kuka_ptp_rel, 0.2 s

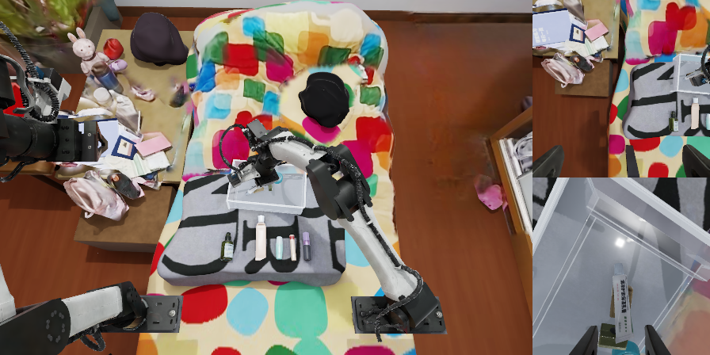R joints 36 158 123 -49 -13 -79, 404 33 75, -4 25 -97, 90 43 7, 37. L joints 14 77 98 -84 6 12, 273 357 493, 48 0 -88, 1 -100 1, 94. Camera -32 7 964, 45 0 -89, 0 -100 1

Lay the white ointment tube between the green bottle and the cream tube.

R: PTP_REL {A1 0.03, A2 1.38, A3 0.11, A4 1.09, A5 -0.07, A6 0.12}
R: GRIP(36.5)
